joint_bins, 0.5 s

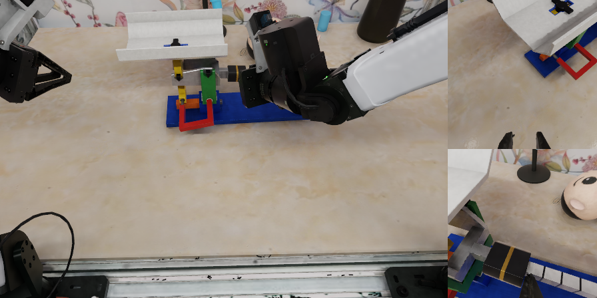R joints 44 100 48 23 21 11, 377 -27 107, 84 30 -46, 34 -94 1, 0. L joints 15 57 50 -47 35 38, 269 277 200, 62 -42 -66, -57 -82 -1, 21. Camera -111 36 481, 63 -1 -77, -2 -100 -1

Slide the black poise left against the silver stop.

122 97 109 114 123 128 0 128 128 128 128 128 128 59
